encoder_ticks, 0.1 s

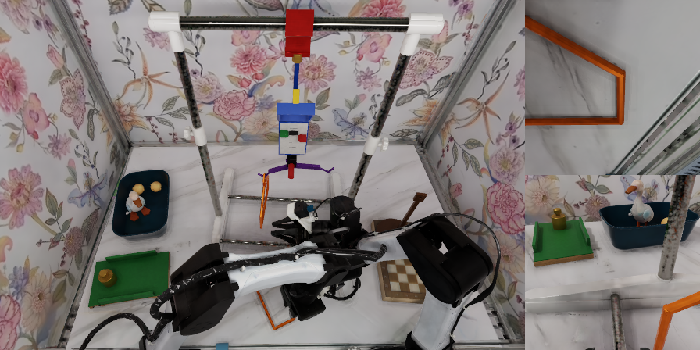R joints 30 106 40 50 -51 -12, 299 19 137, 14 98 -16, 99 -14 0, 25. L joints -70 118 97 -84 2 -4, 106 -10 94, -10 23 -97, -92 -40 0, 25. Camera -129 59 887, 64 0 -77, -1 -100 0
2394,3251,2506,2618,1472,1914,25,1249,3388,3148,1097,2072,2004,25

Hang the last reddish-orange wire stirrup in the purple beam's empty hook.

2394,3251,2506,2618,1472,1914,26,1249,3389,3144,1099,2073,2002,26
